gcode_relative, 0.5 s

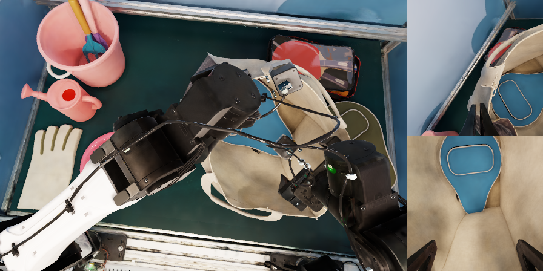R 252 -190 279, 53 15 -83, 73 -57 37, 97. L 367 -40 396, 79 -38 -48, -61 -55 -57, 7. Camera 150 7 803, 25 2 -97, 11 -99 1

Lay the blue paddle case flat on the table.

T1 G91 G1 X29.4 Y7.3 Z-64.4 A-6.3 B6.0 C-1.3 S97.2
T2 G91 G1 X0.0 Y0.0 Z0.0 A0.0 B0.0 C0.0 S0.0
